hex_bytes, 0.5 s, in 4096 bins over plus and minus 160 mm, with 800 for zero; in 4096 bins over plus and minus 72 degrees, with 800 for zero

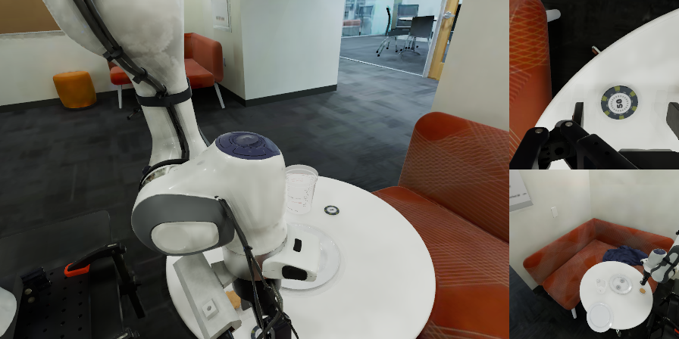R -15 479 287, -1 100 0, -49 0 87, 81. Camera 509, -2 51 86, 100 5 0

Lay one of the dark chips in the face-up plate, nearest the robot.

7FF80580480480380014D
